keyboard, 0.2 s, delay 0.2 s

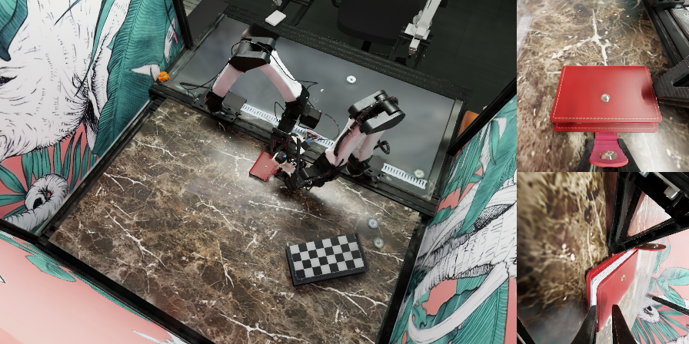R 53 1121 654, -41 57 -71, -28 -82 -50, 15. L 70 1137 574, -70 58 41, 50 -1 87, 21. Camera 1150, 0 89 45, 100 1 0

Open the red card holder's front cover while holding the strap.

R> a3 r3 s4 L> x6
